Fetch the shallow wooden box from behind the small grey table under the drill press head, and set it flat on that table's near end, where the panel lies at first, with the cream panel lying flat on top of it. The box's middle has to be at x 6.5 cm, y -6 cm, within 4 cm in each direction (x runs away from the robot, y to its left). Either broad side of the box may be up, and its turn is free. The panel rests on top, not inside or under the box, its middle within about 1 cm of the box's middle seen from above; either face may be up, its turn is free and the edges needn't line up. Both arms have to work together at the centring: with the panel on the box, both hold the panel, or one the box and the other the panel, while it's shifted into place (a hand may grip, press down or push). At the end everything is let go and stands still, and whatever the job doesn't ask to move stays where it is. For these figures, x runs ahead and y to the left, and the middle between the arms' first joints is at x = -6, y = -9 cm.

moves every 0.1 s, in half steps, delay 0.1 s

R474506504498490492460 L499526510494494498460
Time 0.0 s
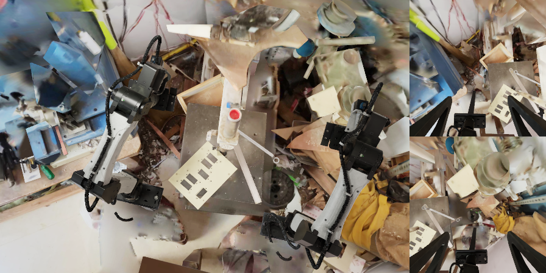C574 R603780331513586549597499476094 L463781365510587548598501478094

R450512505493480484460 L499552518488486499460
R434516500493474478475 L500576528482480497473
R441508490498476474495 L500582536482474495493
R453502483504482474500 L500580538484472493500
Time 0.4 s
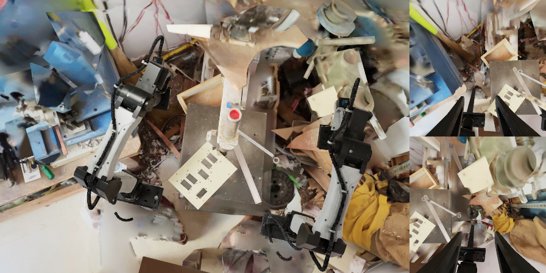C574 R592785332510589544599492493051 L462792368505592540599501485049

R459502482508482473500 L502576538483472491500
R461506482508482473500 L502576538483472491500
R465510482508482473500 L504578538483472491500
R467510482510482473500 L508582536483472491500
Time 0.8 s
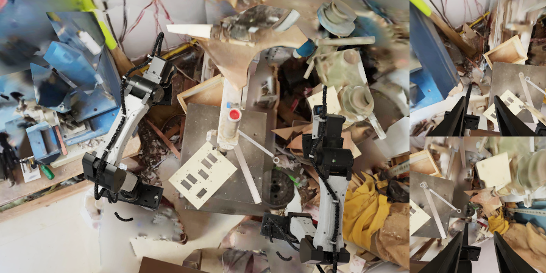C574 R583788327513588545598481508051 L462805373502595531600499498049

R471510482514482473500 L510582535481470491500
R473510482516484473500 L512578533481470491500
R477510479516484473500 L516578533482470493500
R481510481515484475500 L520580531480470493500
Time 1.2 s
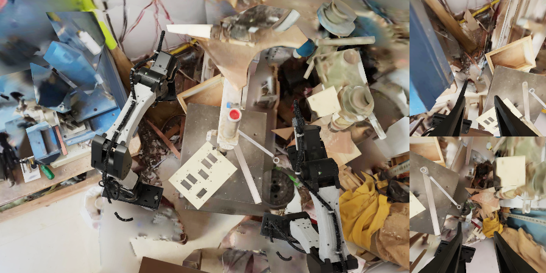C574 R576793323516586548593470522051 L464816377500598522600498509049

R485510481515486475500 L520578529480470493500
R489512483515486475500 L526576531480470493500
R491514483513484475500 L530570532482470493500
R493512484513486475500 L536562536484470493500
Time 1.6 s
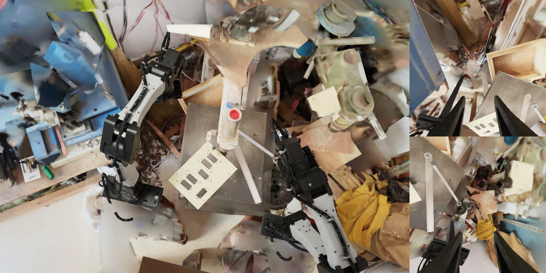C574 R571798318519583553583458536051 L467833381499600508597499524049

R493512488513484475500 L542560538484470493500
R491514490512482473500 L546560535482470493500
R494514492513484475500 L542556532482472493500
R488516497514482471500 L539548522484474493500
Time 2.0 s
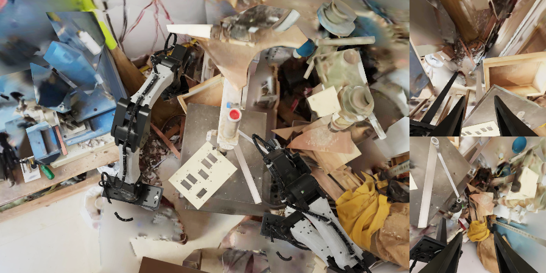C574 R568803315522580556571448547051 L472844388500600500593500537049

R482520499516478469500 L537542516484478495500
R472524504518474467500 L529522508488484497500
R468526506520474465500 L520508501492490498500
R459524511524474466500 L511498489492494498500
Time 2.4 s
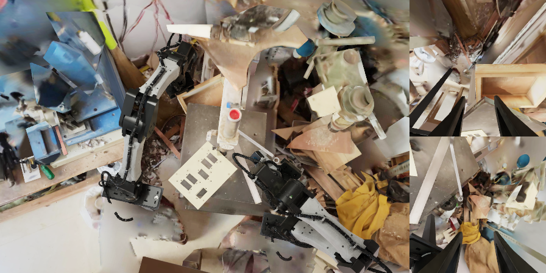C574 R562809313523575562551436557051 L476850392503600496589500545049

R453524513526472466500 L507494488494498500500
R443524513530472470500 L507494490494498500500
R435522514532470472500 L505494490494498500500
R453508515527482484500 L505494490494500500500
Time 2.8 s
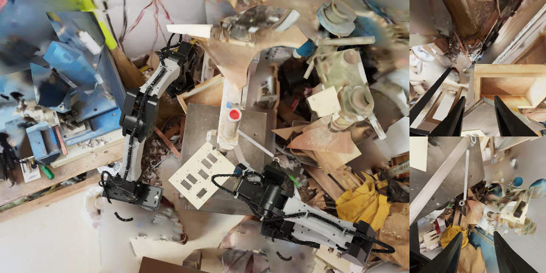C574 R553817312523566572525425561051 L476850392503600496589499546049

R451502511529482490500 L507494490494500500500
R442506505531480490500 L505494490494500500500
R444510501527480488500 L505494490494500500500
R442512497527480488500 L505494490494500500500
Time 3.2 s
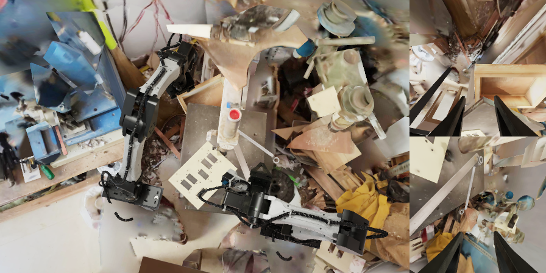C574 R543822312517558580511419557051 L476850392503600496589499546049

R436508494532478494500 L505494490494500500500
R435508490530478494500 L505494490494500500500
R433510486530476496500 L505496490494500500500
R431508482532476500500 L503500488492500502500
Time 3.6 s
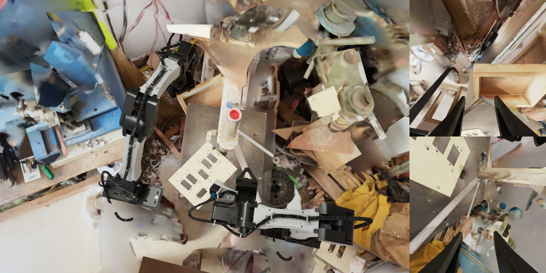C574 R533826309508550586499414551051 L477849392504600496589498546049

R431510478532476500500 L499502488494500502500
R430512470532476502500 L497504488494500502500
R430510466532476506500 L495504488494500502500
R430508462531476508500 L495504488494500502500
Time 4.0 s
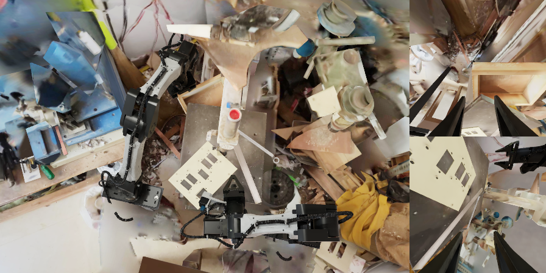C574 R522831304495541591490409541051 L478849392504600496589499546049

R433510458531476512500 L495506490494498502500
R435508452531474514500 L495506490
R439508450529474514500 L495506490
R444508443529474516500 L495504490
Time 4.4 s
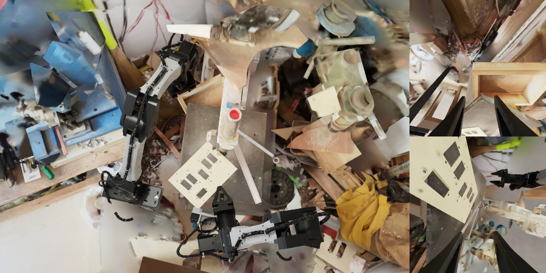C574 R511836295480533592487406530051 L478849391504600495589499546049

R448510441529474516500 L495504490
R457506445527478514500 L495504490
R465504448525480515500 L495506490
R471500454523482515500 L495506490
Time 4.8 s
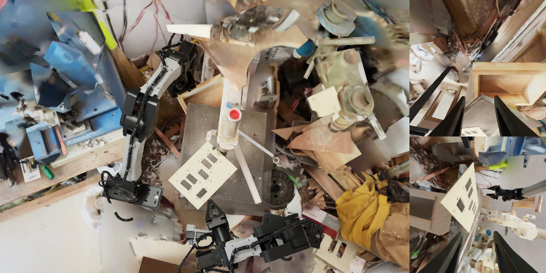C574 R505841286466524591486403520051 L477849391504600495588499547049

R471496456521484517500 L496504492
R476492463519488517500 L498504492
R482490471519490513500 L498504492
R484488473515490513500 L498504494
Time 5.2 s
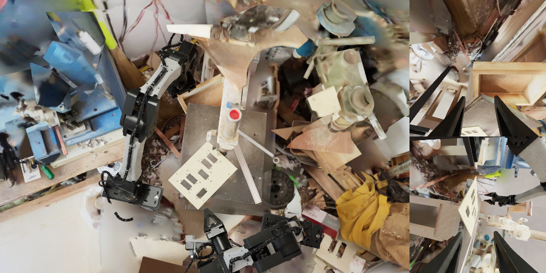C574 R502843281459519589487402515051 L477849391504600495588499547049

R484486475513492515500 L498504494
R489488477515492511500 L498504494
R493490480516494507500 L498504494
R491490481515492509500 L498504494
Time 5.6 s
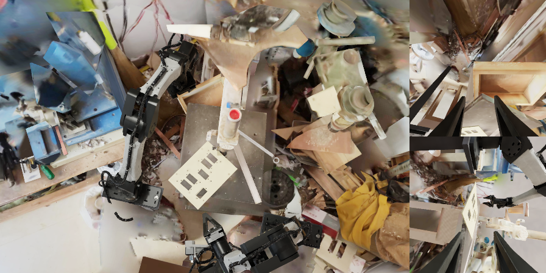C574 R501845277454515588490401512051 L477849391503600495588499547049

R489486479513492511500 L498504494
R491484485513494509500 L498504494
R498486492512496505500 L498504496
R502488498514500501500
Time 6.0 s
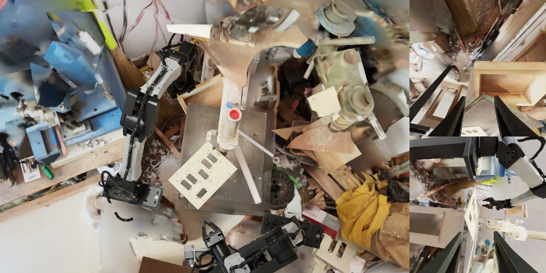C574 R499844275451513586493401512051 L477849391503600494588500547049

R504488500514500501500
R502486500514500501500
R502484498512500501500
R502484498512500501500
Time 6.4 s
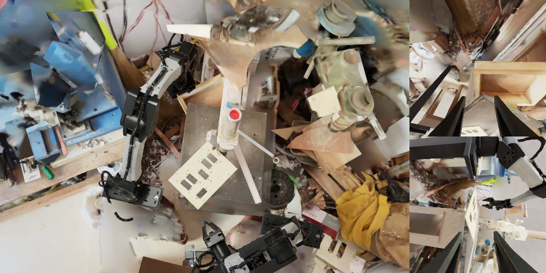C574 R499845275451513586494401511051 L477849390503600493588500547049

R502484498512500501500
R500484498514498499500
R498484496514498499500
R498484496514498499500
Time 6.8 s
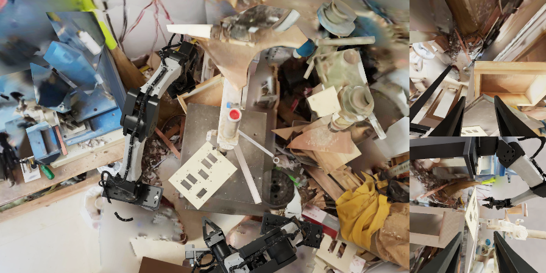C574 R499845275452513587493401511051 L477849390503600493588501547049

R500484498512500501500
R502484498512500501500
R502484498512500501500
R502484498512500501500
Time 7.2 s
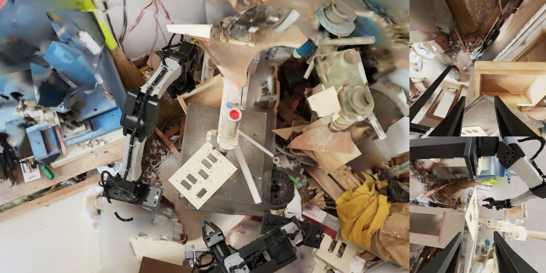C574 R499845275451513586494401511051 L477849390503600493588501547049

R500484498512498501500
R500484496514498501500
R500484496514498501500
R502484498512500501500
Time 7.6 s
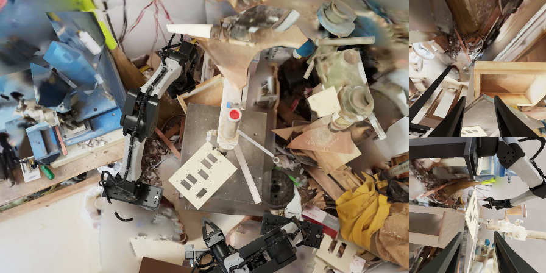C574 R499845275451513586494401511051 L477849390503600493588501547049

R502484498512500499500
R502486498512500501500
R500484498512498499500
R500486498512498499500
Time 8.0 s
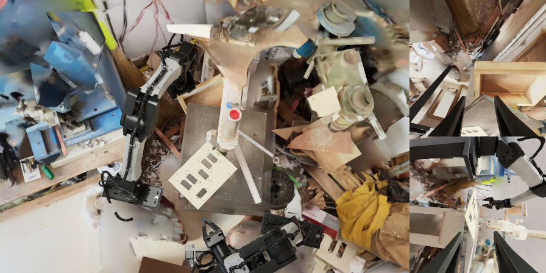C574 R499845275452513587494401511051 L477849390503600493588501547049

R500484498512498499500
R502484498512500501500
R502484498512500501500
R502484498510500503500
